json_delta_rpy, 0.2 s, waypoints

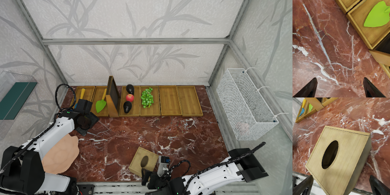R 78 -87 87, 68 40 -61, 7 -87 -50, 93. L 321 257 114, 40 7 -91, 74 -62 28, 74. Camera -122 -61 886, 64 0 -77, -1 -100 0

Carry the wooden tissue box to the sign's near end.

{"right": {"position": {"x": 5.4, "y": 1.0, "z": 5.0}, "rotation": {"roll": 2.5, "pitch": -2.9, "yaw": -1.5}}, "left": {"position": {"x": -40.6, "y": -76.5, "z": 2.8}, "rotation": {"roll": -12.2, "pitch": -0.8, "yaw": -20.8}}}
